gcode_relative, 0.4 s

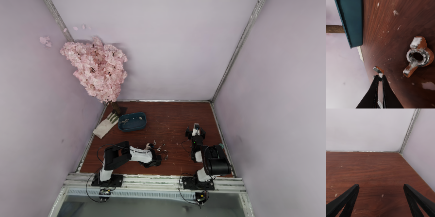R 363 -318 111, 97 -13 -22, -12 -99 7, 93. L 197 140 33, 58 60 -55, -38 -39 -84, 9. Camera -101 -86 930, 63 3 -77, 3 -100 -1

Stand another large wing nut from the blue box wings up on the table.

T1 G91 G1 X0.0 Y0.0 Z0.0 A0.0 B0.0 C0.0 S92.6
T2 G91 G1 X-0.3 Y0.2 Z-13.1 A0.2 B0.0 C-0.3 S0.0
